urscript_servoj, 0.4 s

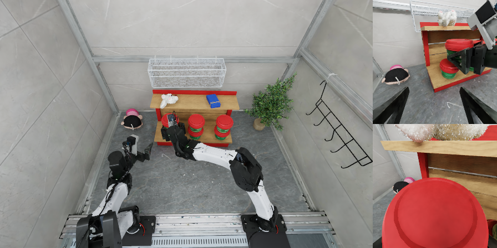R joints 54 126 98 10 35 10, 442 141 203, 92 29 -26, 31 -95 1, 76. L joints 11 60 18 36 32 5, 336 276 199, 92 -37 -10, -38 -93 -3, 94. Camera -118 64 879, 64 -1 -77, -1 -100 0
servoj([0.9387, 2.1951, 1.7105, 0.1670, 0.6115, 0.1744]) # right
rq_move(50) # right
servoj([0.1838, 1.0463, 0.3101, 0.6251, 0.5645, 0.0949]) # left
rq_move(1) # left

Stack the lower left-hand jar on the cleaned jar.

servoj([0.9250, 2.2555, 1.7917, 0.1719, 0.5822, 0.1533]) # right
rq_move(161) # right
servoj([0.1854, 1.0511, 0.2898, 0.5536, 0.5556, 0.1036]) # left
rq_move(0) # left
